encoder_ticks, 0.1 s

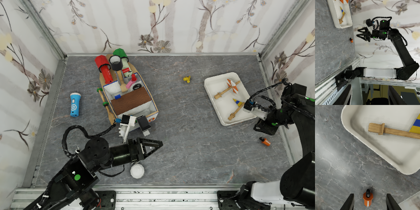R joints -22 88 70 -62 -9 -75, 283 -389 109, 16 12 -98, 80 -60 6, 43. L joints -45 43 33 0 28 -78, 152 39 268, 28 -94 -18, -10 -21 97, 54. Camera 2 36 858, 45 0 -89, 0 -100 0
1801,3048,2845,1340,1942,1200,43,1533,2534,2426,2047,2364,1162,54

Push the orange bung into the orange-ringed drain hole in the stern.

1753,3051,2828,1312,1990,1174,44,1533,2534,2426,2047,2364,1162,54
